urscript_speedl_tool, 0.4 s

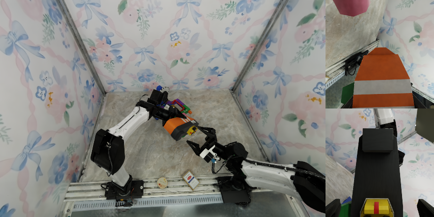R 158 595 304, -87 -28 41, 43 -84 33, 93. L 103 607 393, 90 41 -13, 43 -84 34, 58. Camera 859, 1 78 62, 100 -1 0

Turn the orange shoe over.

speedl(in_tool([0.001, -0.004, -0.001, 0.01, 0.01, 0.01]), a=5) # right
rq_move(1) # right
speedl(in_tool([0.046, 0.099, -0.045, 0.13, 0.29, 0.62]), a=5) # left
rq_move(208) # left
